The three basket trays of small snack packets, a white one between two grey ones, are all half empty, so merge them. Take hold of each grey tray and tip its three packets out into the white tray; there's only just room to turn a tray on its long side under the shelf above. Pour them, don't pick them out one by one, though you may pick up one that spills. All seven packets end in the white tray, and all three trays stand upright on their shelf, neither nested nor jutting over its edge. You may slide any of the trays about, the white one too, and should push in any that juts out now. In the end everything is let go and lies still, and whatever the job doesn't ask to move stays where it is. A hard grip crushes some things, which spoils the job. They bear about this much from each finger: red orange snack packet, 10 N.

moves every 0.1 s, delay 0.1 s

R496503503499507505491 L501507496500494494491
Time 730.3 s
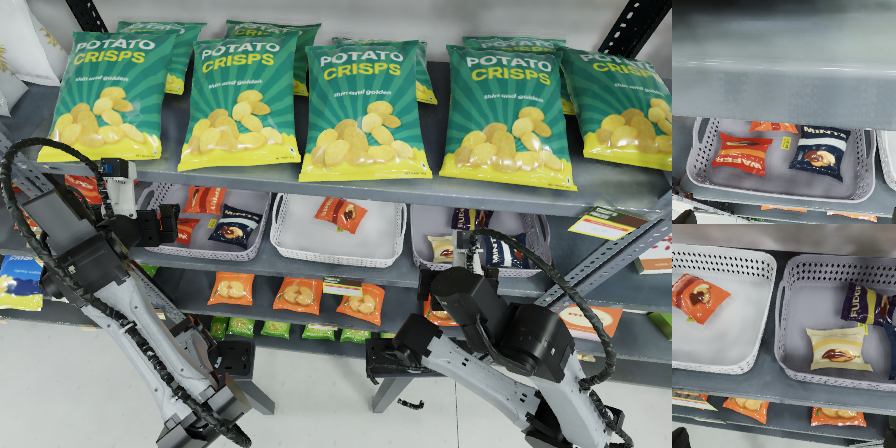C557 R554655327499554584600500502093 L418635348499554584600502500093

R492507505498513510491 L503514493500489488491
R491511508497519513486 L504522490500484482487
R490512511497521515490 L504523489500482479491
R490512514498521517486 L502523493499481478486
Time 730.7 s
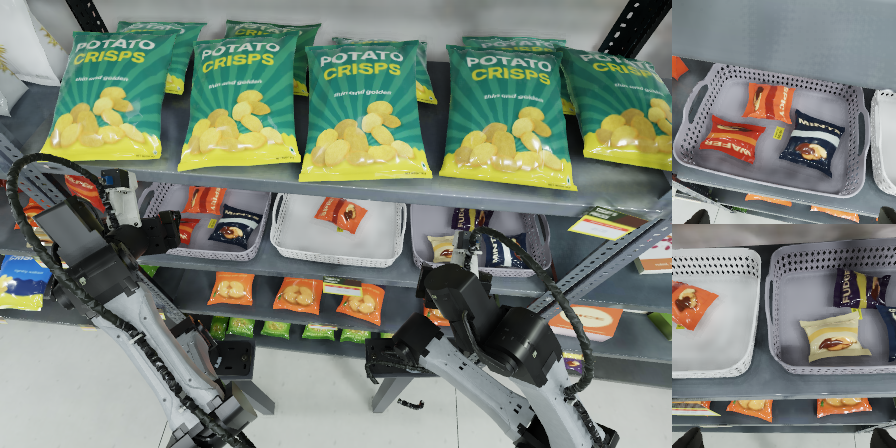C557 R554658328508557582599506487078 L420641345497556583599491509079

R491512515498521518490 L502523495498481477490
R493513516499521518485 L502524500498482477486
R495513516499521518490 L500524502497481477490
R498515516499522519485 L500523507497481478485
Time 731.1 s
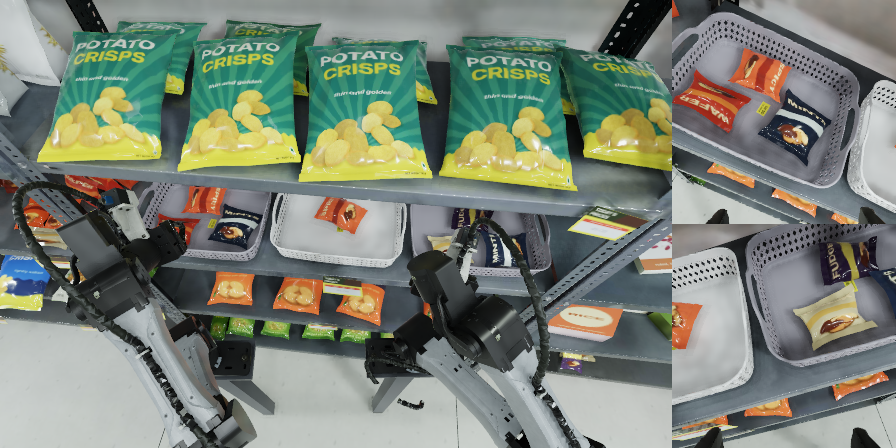C557 R552663332517562577592518464060 L422650343498560580592470525060

R499514517500520520490 L500521510497481479490
R495514520500515520485 L500521513497481479486
R490514524501509520490 L499520515497480480490
R492515524501509520493 L500520517496480480492
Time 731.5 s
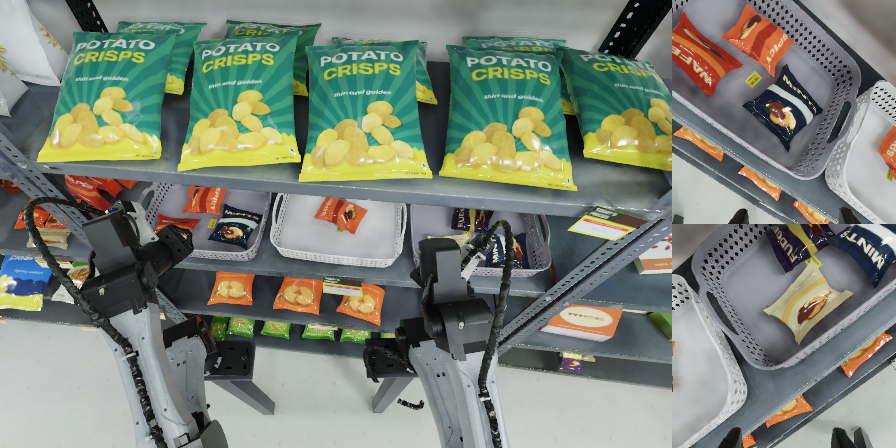C557 R556668334528568568572532438041 L425658345502566575579453539042

R497516523502513521500 L502522520496481480500
R500515522503514521500 L503523521495480481500
R500515522504514522500 L504523521495479481500
R502514521504514522500 L505522520495478482500
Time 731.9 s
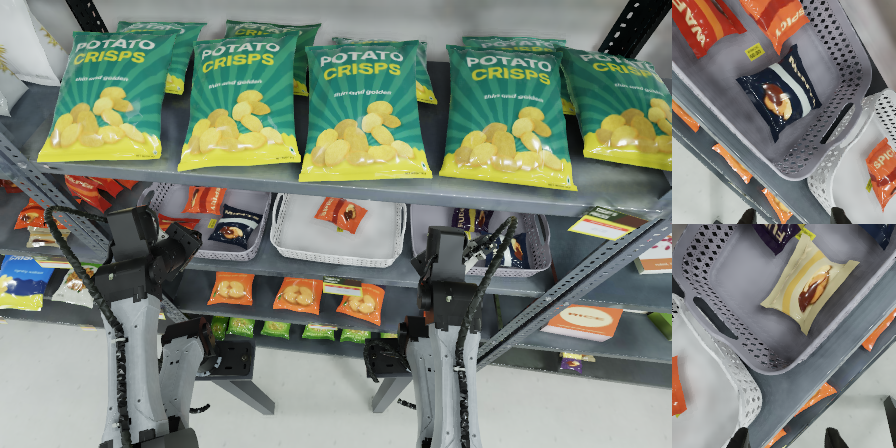C557 R557674340524575562554542427037 L428667349506572569562443554036

R503514521505514522500 L505523518495477483500
R504514521505513523500 L506524517495477483500
R505515521506513523500 L507524517496476484500
R506514519506512521500 L507523515496478486500
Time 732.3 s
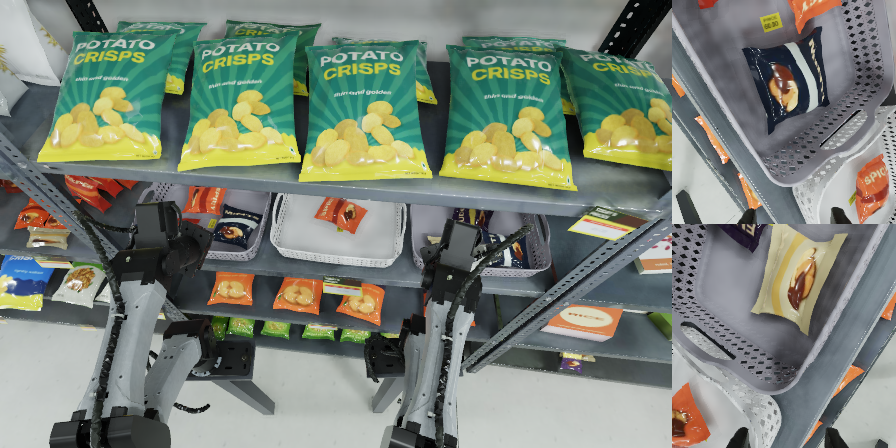C557 R560680344519580557529551419037 L432676354508577563541440569036

R504512517505510518500 L507520513497481488500
R504508514505508515500 L505515511498483490500
R502504511505504510500 L501509508500487494500
R502504508504504508500 L501507506500490495500
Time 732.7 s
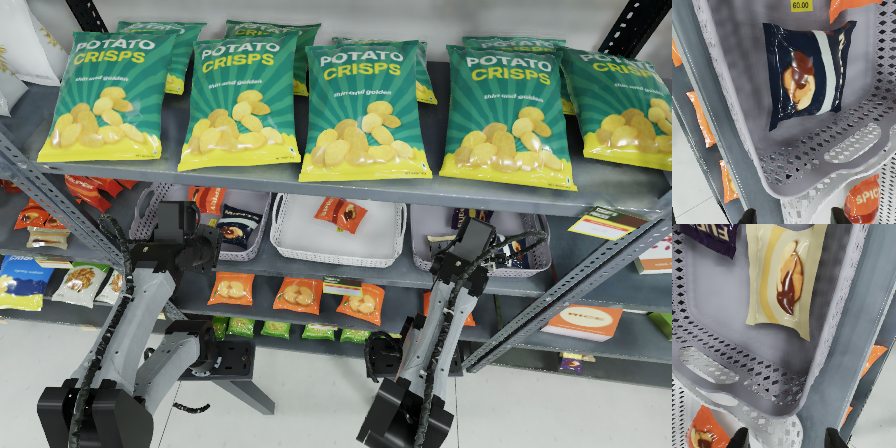C557 R563685347512582556509556417037 L435683356508580559523441577036

R501504506503503507500 L501508505499492497500
R502506505502504507500 L503510504498493497500
R502507504501504507500 L503511503497494497500
R502507504501503507500 L502510502498494498500
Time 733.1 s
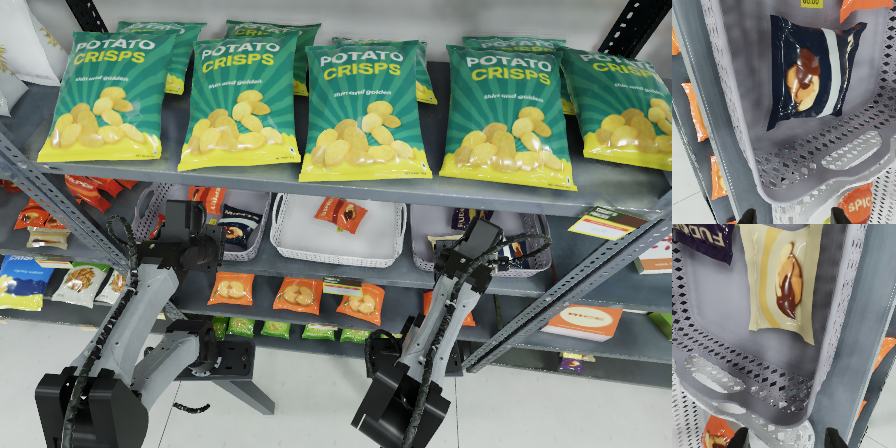C557 R564686348509582557502557418037 L436685358508581558516442580036

R502506504502503506500 L501509502498494498500
R502506504502503506500 L502510502498494498500
R500504503502502504500 L500507501499495499500
R500502503501501503500 L500505501500496500500
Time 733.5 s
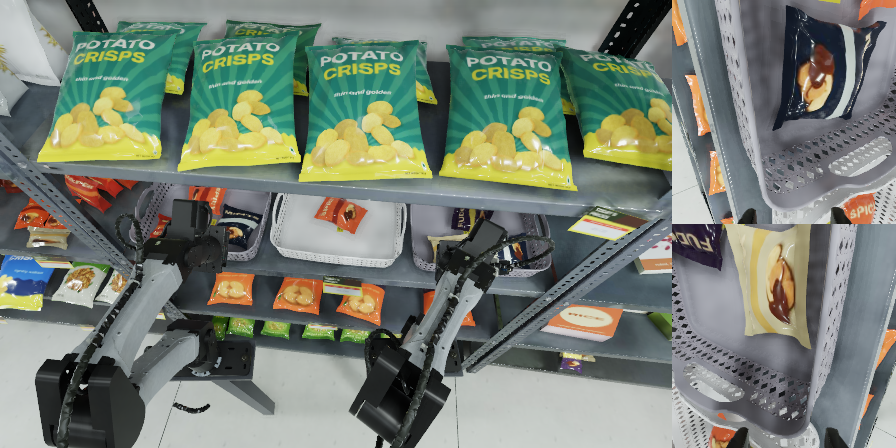C557 R565688349507582557495557418037 L437688358508583555511444582036

R499501502 L498503500
R499501502 L498502501
L498502500
L498502500
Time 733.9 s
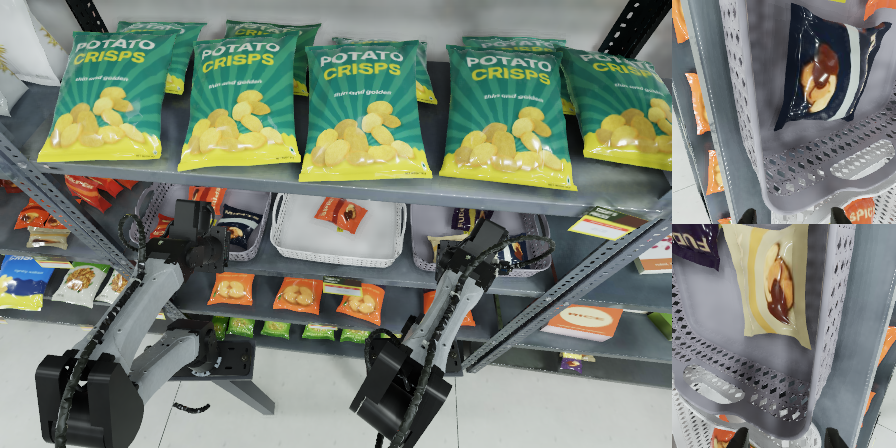C557 R565688349506582557494557418037 L438688358508583555509444582036

L498502500
L498502500
L498502500
L498502499
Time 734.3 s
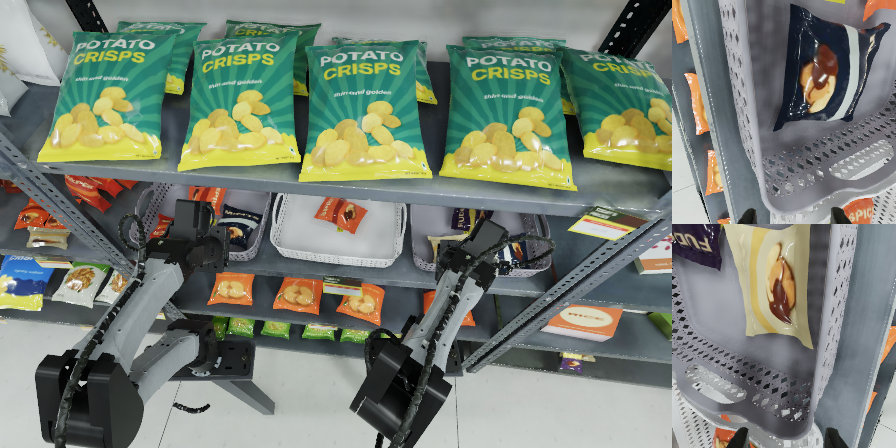C557 R565688349506582557494558418037 L438688358508583555509444582036

L498502499
L498502499
L499502500
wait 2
L499502499
L499502499
L499501499
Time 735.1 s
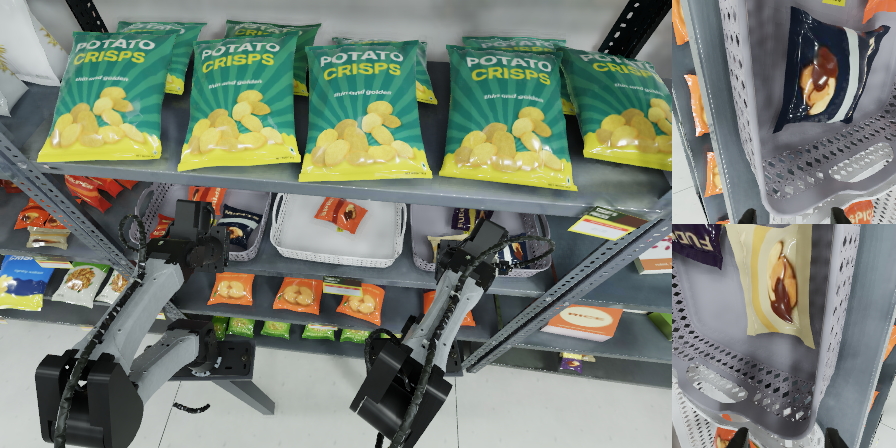C557 R565688350505582558494558419037 L437689358507583556509444582036

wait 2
R505507501494504497500 L496511500492499504500
R509514504487508493500 L494521501485497507500
R511520503481510490500 L493527503479497510500
R513520502479513487500 L493526505478497511500
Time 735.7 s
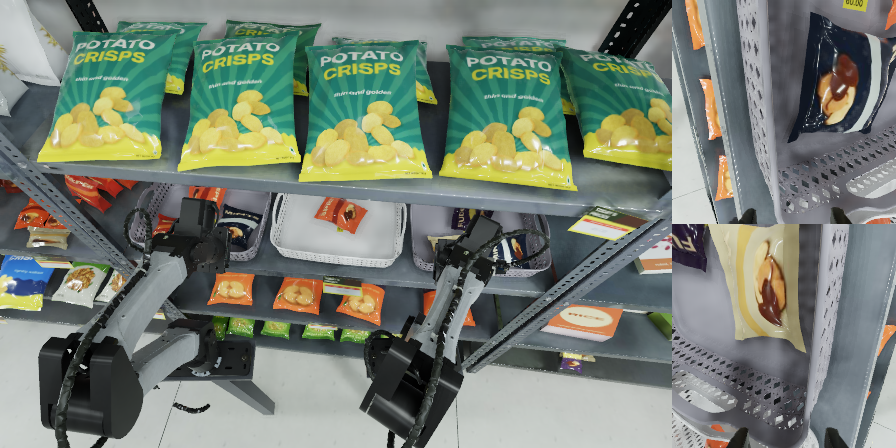C557 R564692350506586550493551414037 L437694358503588547510453588036

R517515501480514483500 L493520506481498510500
R517510502481513480500 L493518506483498510500
R516508504484511480500 L495514503486498508500
R513507504486510481500 L496511501488499506500
